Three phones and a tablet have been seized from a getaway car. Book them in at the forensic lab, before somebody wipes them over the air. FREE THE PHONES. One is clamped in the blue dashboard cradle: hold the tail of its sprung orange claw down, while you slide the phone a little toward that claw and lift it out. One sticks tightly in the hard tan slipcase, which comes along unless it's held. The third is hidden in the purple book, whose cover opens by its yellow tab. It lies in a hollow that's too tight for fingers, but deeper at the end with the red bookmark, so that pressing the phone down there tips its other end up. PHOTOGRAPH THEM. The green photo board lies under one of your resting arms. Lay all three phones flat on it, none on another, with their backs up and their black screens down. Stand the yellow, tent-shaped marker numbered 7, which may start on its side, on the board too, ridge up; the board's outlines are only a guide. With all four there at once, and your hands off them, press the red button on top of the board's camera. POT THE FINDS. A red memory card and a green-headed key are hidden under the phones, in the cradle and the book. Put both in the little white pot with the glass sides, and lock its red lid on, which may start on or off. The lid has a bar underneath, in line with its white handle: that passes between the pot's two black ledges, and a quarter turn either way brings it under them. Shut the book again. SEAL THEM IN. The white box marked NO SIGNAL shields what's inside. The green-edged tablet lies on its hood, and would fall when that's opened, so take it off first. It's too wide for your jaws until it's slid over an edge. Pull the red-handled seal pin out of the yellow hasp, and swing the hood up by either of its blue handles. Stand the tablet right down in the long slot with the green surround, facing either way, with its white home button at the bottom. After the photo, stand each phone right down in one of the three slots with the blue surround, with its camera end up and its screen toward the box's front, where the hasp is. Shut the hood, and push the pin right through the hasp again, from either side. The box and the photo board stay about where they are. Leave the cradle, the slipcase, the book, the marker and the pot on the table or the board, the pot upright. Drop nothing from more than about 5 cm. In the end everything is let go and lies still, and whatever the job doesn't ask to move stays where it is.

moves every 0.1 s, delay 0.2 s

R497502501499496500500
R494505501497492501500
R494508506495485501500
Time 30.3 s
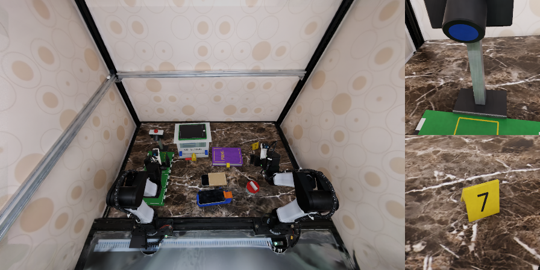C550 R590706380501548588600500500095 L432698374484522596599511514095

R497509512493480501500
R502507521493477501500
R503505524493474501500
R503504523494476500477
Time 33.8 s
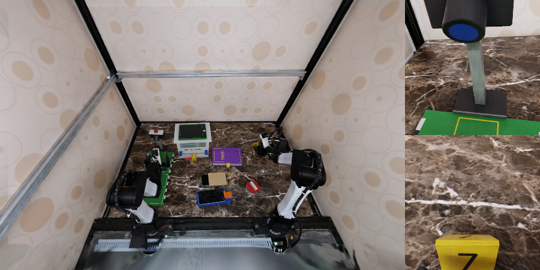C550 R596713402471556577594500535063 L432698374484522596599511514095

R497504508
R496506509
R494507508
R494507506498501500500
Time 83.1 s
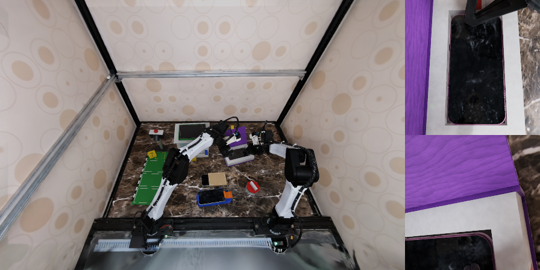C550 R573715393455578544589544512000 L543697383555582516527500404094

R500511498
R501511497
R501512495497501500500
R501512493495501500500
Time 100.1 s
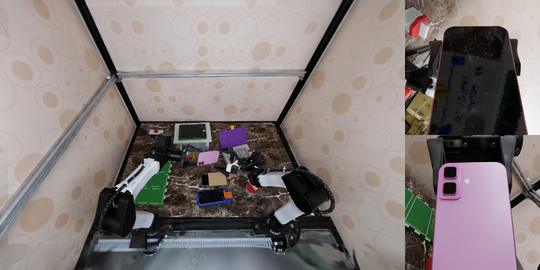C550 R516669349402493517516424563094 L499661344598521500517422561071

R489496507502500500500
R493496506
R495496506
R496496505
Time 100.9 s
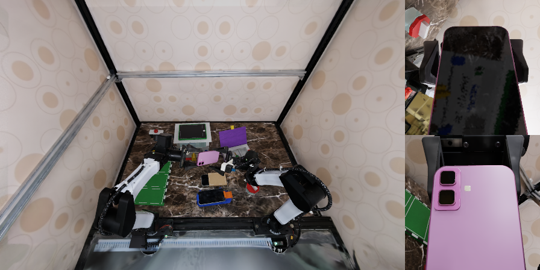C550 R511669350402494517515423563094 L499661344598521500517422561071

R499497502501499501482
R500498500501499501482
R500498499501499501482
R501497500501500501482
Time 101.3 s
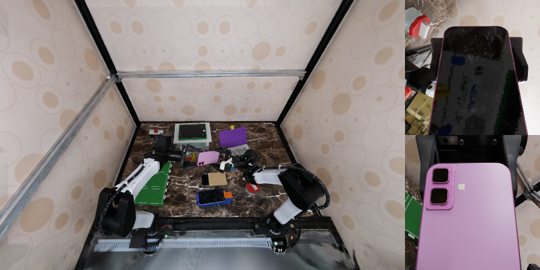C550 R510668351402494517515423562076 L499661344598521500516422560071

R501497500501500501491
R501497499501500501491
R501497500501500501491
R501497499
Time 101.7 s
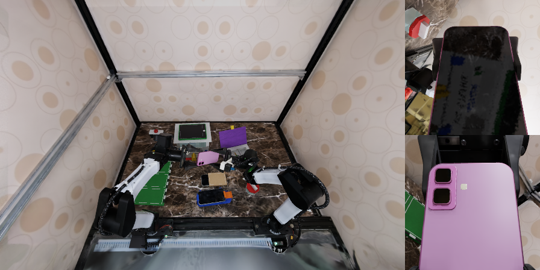C550 R510668351402494517515423562071 L499661345598521500516422560071

R500497499 L500501499499500500525
R500497499 L500501499499500500525
R501497500 L499502497498501501517
R501498500 L497503495496501501500
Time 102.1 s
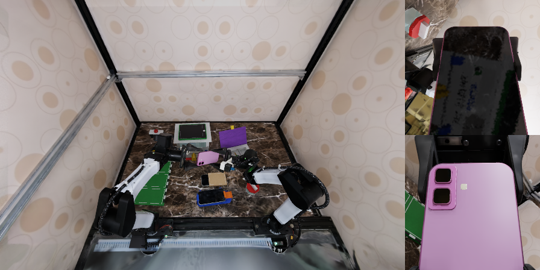C550 R510668351402494516515423562071 L499661345598521500516422560086

R500499500 L491503492495502501500
L485502489494502500500
L480496490495502500500
L478491490497503499500
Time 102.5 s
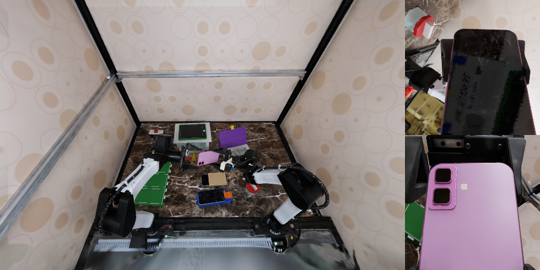C550 R510668351402493516515423562071 L497663344597522500517424562094

L478487491499503498500
L479491491498503498500
L481494491496503499500
L483492492496503499500
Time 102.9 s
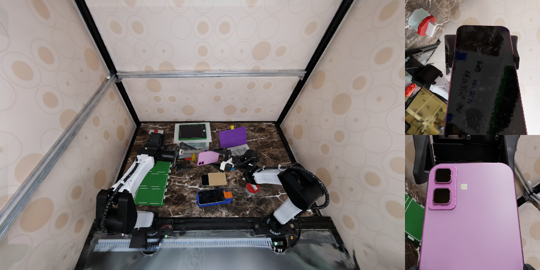C550 R510668351402493516515423562071 L489660343597523501517423562094

R500501501 L487484498503504501500
L490478503509504502500
R499503502498501499490 L496476506512504502500
R498505502497502499490 L500480506511503503500
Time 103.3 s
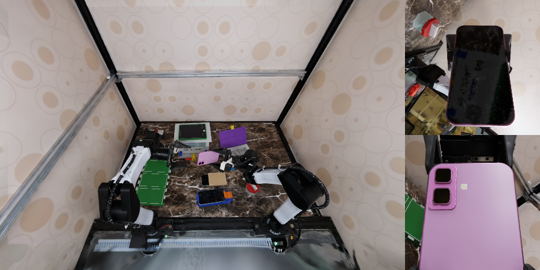C550 R510668351402493516515423562071 L484657345597524501519421559094

R498507503497503498490 L502485507510502504500
R497508504496503497490 L503487510510502505500
R493512502494503496490 L505488511511502505500
R489513499493503495490 L508488512511502505500
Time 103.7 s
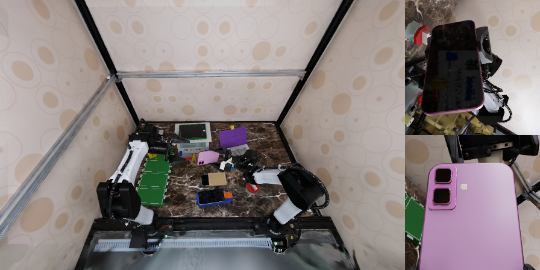C550 R510668351402494518516423562071 L483649348597525503521413545094

R486514498493504494490 L510490511511502505500
R486514499493504494490 L511488512512502505500
R480515497492505493490 L514485514516502506500
R473516494491506491490 L519481516520502507500
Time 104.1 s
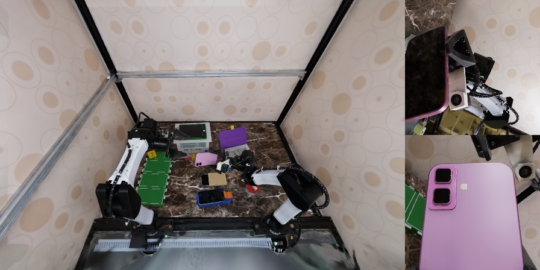C550 R507672350402499520514428568071 L484645351596528506525408532094

R466517490490505490490 L524481517522502508500
R465519489489505490490 L526482517524502508500
R466521491488505490490 L527485516525501508500
R466524492486506489490 L527488516525501508500
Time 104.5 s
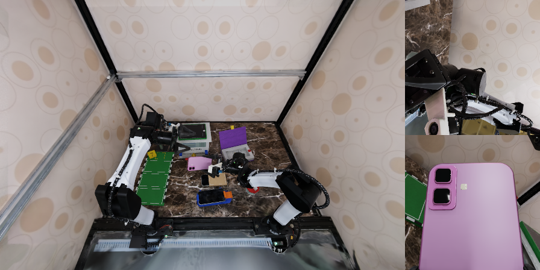C550 R498677346403509521510433574071 L490639354595532508531406511094

R465527491485506489490 L528490516526500508500
R466526489486506489490 L528488516528500508500
R466526488486505489490 L529490515529501508500
R466525488486505489490 L528491515530501508500
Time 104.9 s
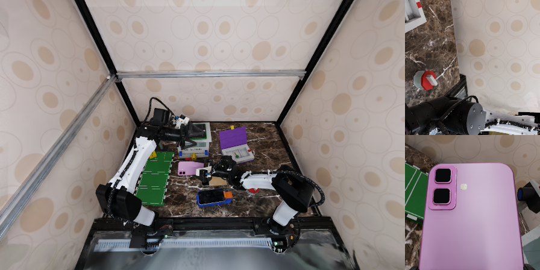C550 R486683342405521523506442581071 L499636356593536511537408490094

R465524488486505489490 L527493515531501507500
R466524487486505489490 L526496515531501507500
R466524486486504489490 L525498514531502507500
R467524485486504489490 L523502513530502507500
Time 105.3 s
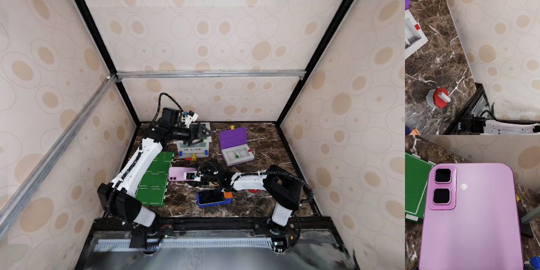C550 R475690337409534522503453588071 L507635357591539517542416466094

R467524485486504489490 L521506512530502508500
R467525484486504489490 L519510511530502508500
R467525483485504488490 L515510510530502508500
R468526483485504488490 L512508508530503507500
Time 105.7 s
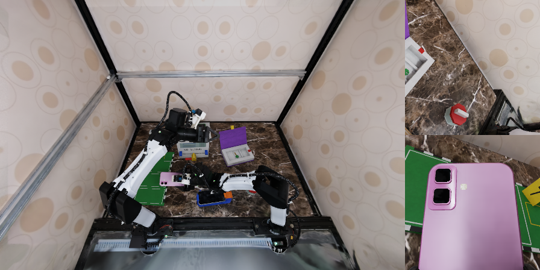C550 R463697332413546519502465594071 L514636358589539522545431443094

R469525482485504488490 L507505506530503506500
R470526481485503487490 L505502503529503505500
R470527480485503487490 L502499500524503504500
R471528479485503486490 L501497499520502503500
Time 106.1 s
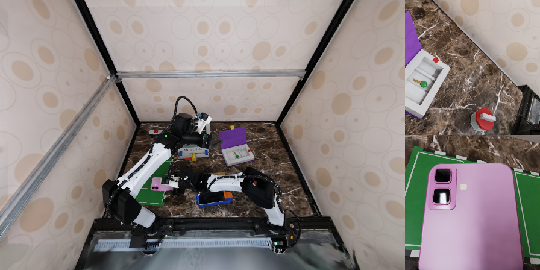C550 R451703327419557515503478597071 L517642359587542527547448428094

R472528479486503486490 L501495500514501501500
R472527479486503486490 L502496500509500500500
R474523481488502489490 L503494500507500500500
R478519483490501492490 L503493500506499499500
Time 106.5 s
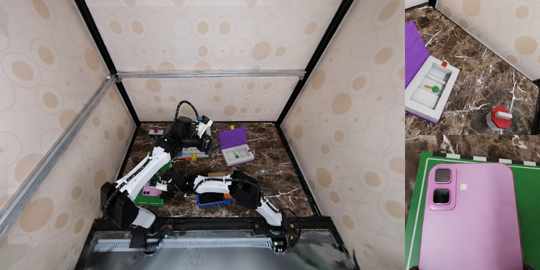C550 R439709322425566509504491599071 L516644358586541529546460421094

R485515486492501493490 L503493500505499499500
R487512490494500496490 L503493500505499499500
R488509492496499499490 L503493500505499499500
R489508492498498501490 L502494500504499499500
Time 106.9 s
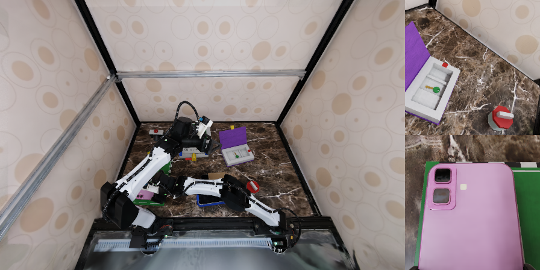C550 R431713319429571506507499600071 L516644358586541530546461420094

R492509492498497501490 L501496501503500499500
R492509492499497501490 L500498502
R492507492500497502490
R493505492500497502490
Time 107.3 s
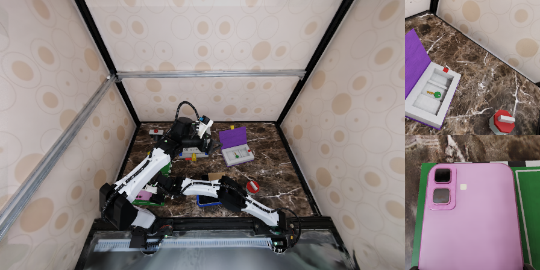C550 R429716319430571505508501600071 L517643358587539532546464419094

R494505493500497502490
R494503493500497502490 L500502501
R495504494500497502490
R496505493499497501490
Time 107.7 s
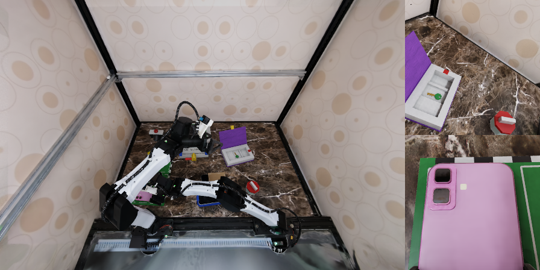C550 R429718319430571505508501600071 L517642358587538532546465418094

R496505493499497501490
R497504493499497501490
R497504493500497501490
R496503493500497501490 L501502500
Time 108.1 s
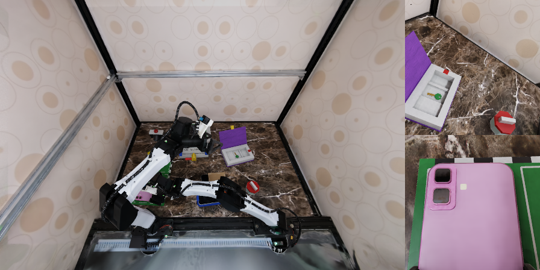C550 R428718319430571505508501600071 L517642358587538532546465418094

R497504493500497501490
R497504493500497501490
R498503494
R499502496
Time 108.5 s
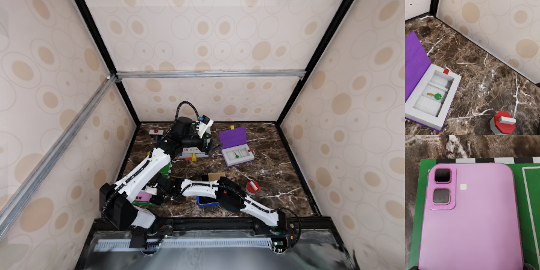C550 R428719318430571505507501600071 L517642358587538532546465418094

hold
R501502501
R501502501
R502502501
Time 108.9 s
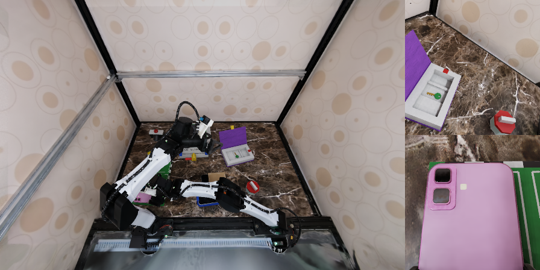C550 R427719317429570503506501600071 L517643358587539531545464418094

R502502501
R502502501
R501502501
hold
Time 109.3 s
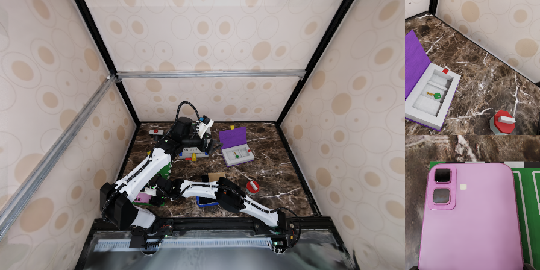C550 R427719317429570503505501600071 L517643358587539531545464418094

hold
hold
R501500501499500500517
R501500501499500499517
R501501501499500499512
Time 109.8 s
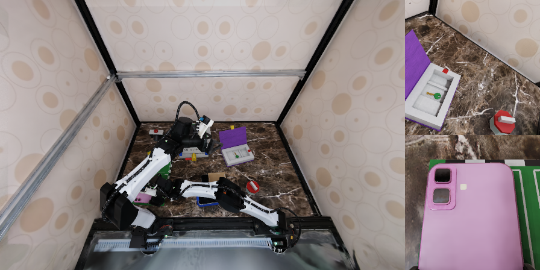C550 R427719317429570503505501600073 L517643358587539531545464418094

R503503499
R504500500499500497500
R504497499499500497500
R506485500
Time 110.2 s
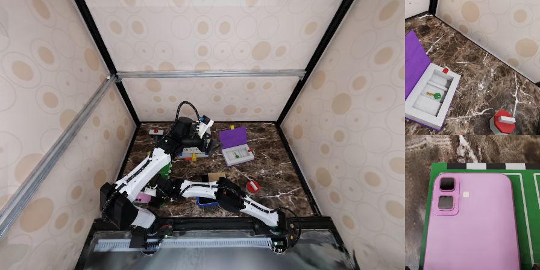C550 R427719317428570502505501600087 L517643358587539531545464418094

R507473500500500500500
R513461505501499503500
R518448508502499506500
R527445513503498509500
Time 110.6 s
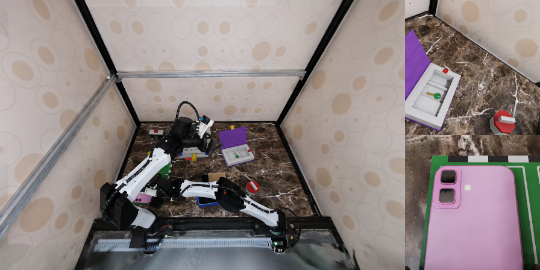C550 R428719316430572502504502600087 L517643358587539531545464418094

R529448519504498511500
R534461521503498510500
R535472521503498509500
R538480518502497507500
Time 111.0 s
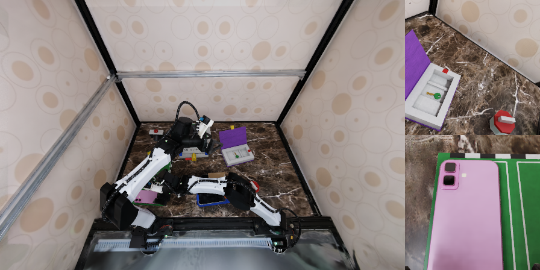C550 R438710319428569501503501600087 L517643358587539531545464418094

R538480516502497507500
R537477516503497508508
R537474516503496508508
R537475515503496508500
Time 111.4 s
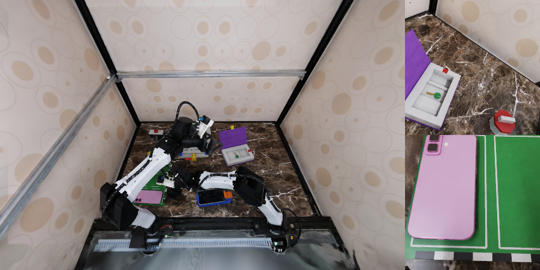C550 R451710325427568500502502600088 L517643358587539531545464418094

R538477515503496507500
R539481514502496506500
R540483513502496506500
R541485512502496505500
